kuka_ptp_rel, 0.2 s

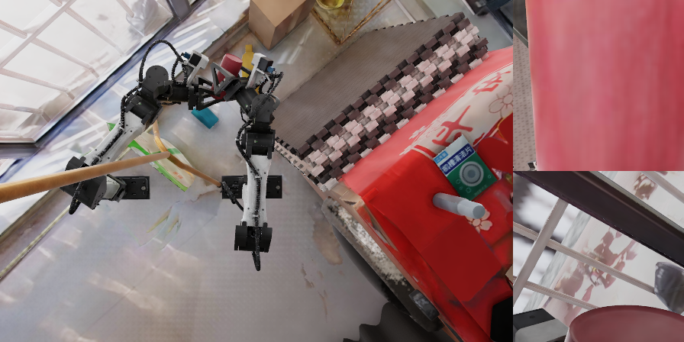R joints -5 63 49 0 -38 49, 359 -153 -270, 81 56 -19, 18 -53 -83, 94. L joints -34 96 65 14 57 -46, 292 -136 -318, -4 -99 -16, -50 -12 86, 46. Camera 158 -199 852, -7 -3 -100, 0 -100 3

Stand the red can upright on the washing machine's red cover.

R: PTP_REL {A1 0.68, A2 0.58, A3 -0.17, A4 0.89, A5 0.40, A6 0.38}
R: GRIP(94.0)
L: PTP_REL {A1 0.00, A2 -0.01, A3 -0.03, A4 0.05, A5 0.00, A6 -0.04}
L: GRIP(0.2)
